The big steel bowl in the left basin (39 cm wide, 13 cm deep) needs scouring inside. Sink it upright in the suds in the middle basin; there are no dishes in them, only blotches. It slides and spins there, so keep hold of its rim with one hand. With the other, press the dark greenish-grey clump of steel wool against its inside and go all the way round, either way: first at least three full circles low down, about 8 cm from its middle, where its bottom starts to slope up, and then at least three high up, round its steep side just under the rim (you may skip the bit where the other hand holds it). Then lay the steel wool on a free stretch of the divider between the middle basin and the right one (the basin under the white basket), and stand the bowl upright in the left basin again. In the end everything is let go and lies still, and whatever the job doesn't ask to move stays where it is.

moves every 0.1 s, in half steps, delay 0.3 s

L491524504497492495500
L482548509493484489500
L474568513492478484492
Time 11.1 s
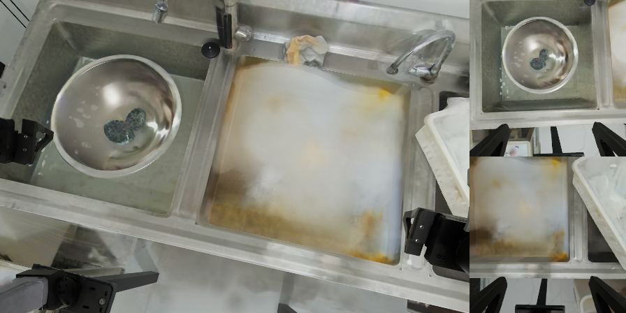C572 R582632263509587548598502478092 L411632304513588547597498477092

L473566517495474479492
L479558522500474477492
L483552523504474474500
L484552525504472474494
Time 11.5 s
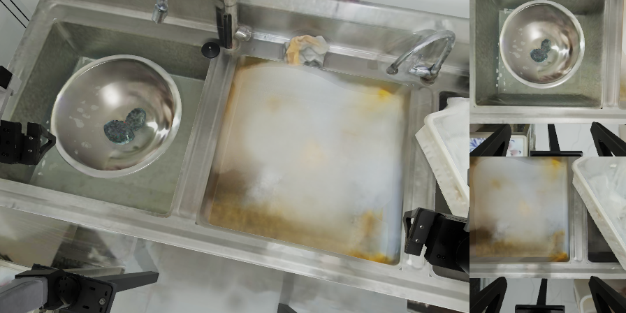C572 R582632263509587548598502478092 L407643304512591539599494485086

L482552525504472474500
L482554527502472475494
L481558530502472475500
L481564532499470473494
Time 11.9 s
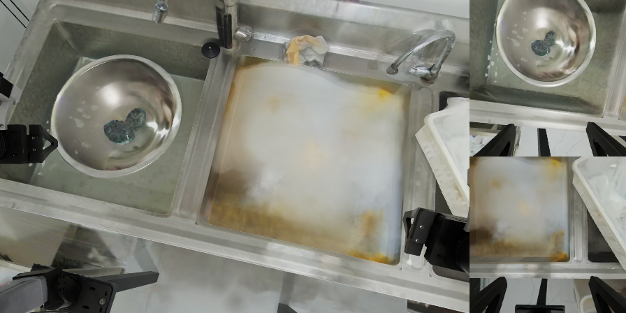C572 R582632263509587548598502478092 L403656305514592536599485500078

L481570530497470472500
L481570530497470472494
L479570530497470474500
L479570530497470474500
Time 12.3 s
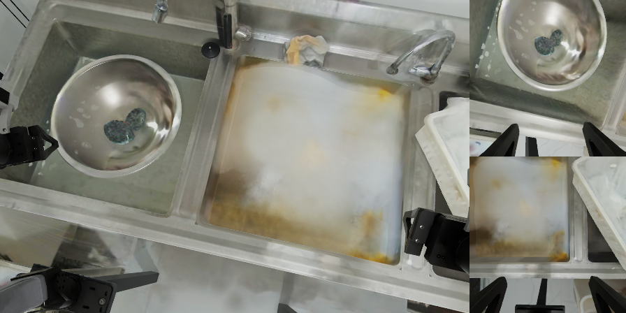C572 R582632263509587548598502478092 L399666307517592536596477514071

L479570530497470474500
L479570530497470472500
L479572530497468472500
L478572528497468472500
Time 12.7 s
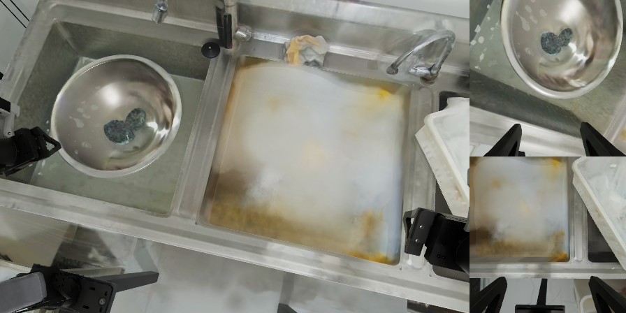C572 R582632263509587548598502478092 L394680309521592533589468532065

L480572526497468472500
L489544521501478479500
L491540521501480481500
L493536520501482481500
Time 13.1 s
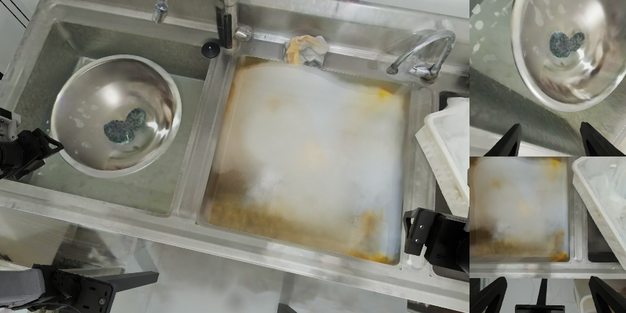C572 R582632263509587548598502478092 L389694312526591532579461548065

L489544515499480480500
L496536507497484482500
L500526506500486484500
L501520510500488484500
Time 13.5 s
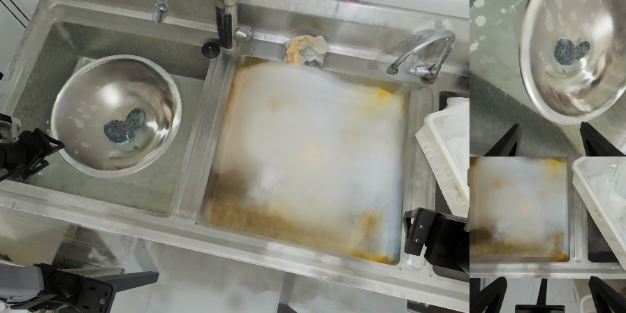C572 R582632263509587548598502478092 L386701314528590534571457556065

L500524506500488484500
L501524504498490484500
L501520504498490486500
L503518503498492486500
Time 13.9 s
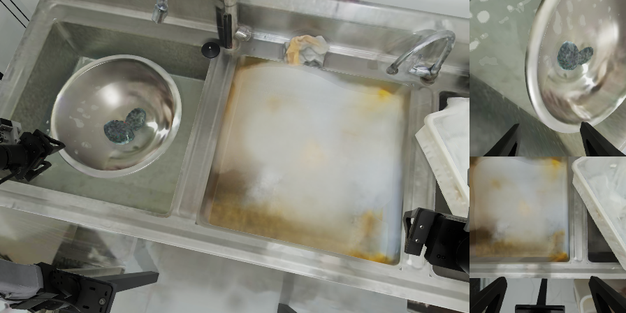C572 R582632263509587548598502478092 L384705315529589535565455561065

L502520501498492486500
L502516501498492486500
L504512501499494488500
L506506499499496490500
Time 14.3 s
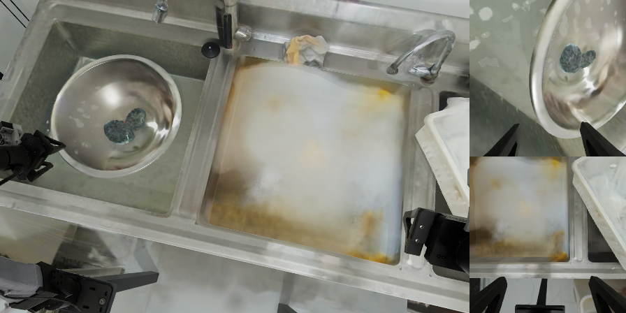C572 R582632263509587548598502478092 L384708316530589535562454563065

L508504498499498490500
L508504498499498490500
L508504498499498490500
L508504498499498490500
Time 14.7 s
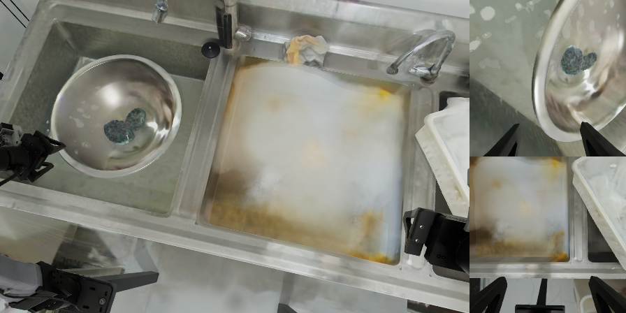C572 R582632263509587548598502478092 L383710316531588535560453565065

L507504496499498490500
L507504496498498490500
L507504496498498492500
L508502498498498492500
L508502498499498494500
L508502498499498494500
